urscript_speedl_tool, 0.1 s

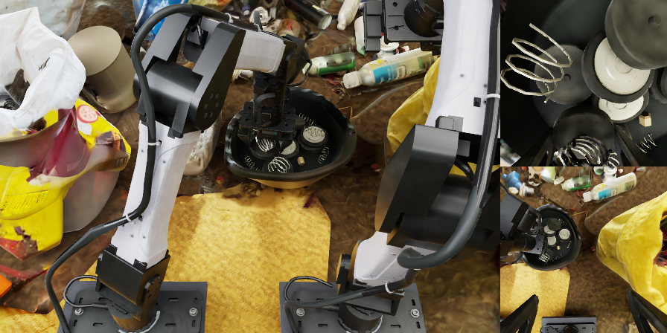R 217 393 522, 1 88 47, 100 -1 1, 92. L 36 705 611, 0 100 5, 99 1 -16, 61. Camera 754, 0 79 62, 100 -1 0

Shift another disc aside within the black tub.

speedl(in_tool([0.000, 0.000, 0.000, 0.00, 0.00, 0.00]), a=5) # right
rq_move(0) # right
speedl(in_tool([-0.001, -0.002, 0.028, 0.00, 0.00, 0.00]), a=5) # left
rq_move(102) # left
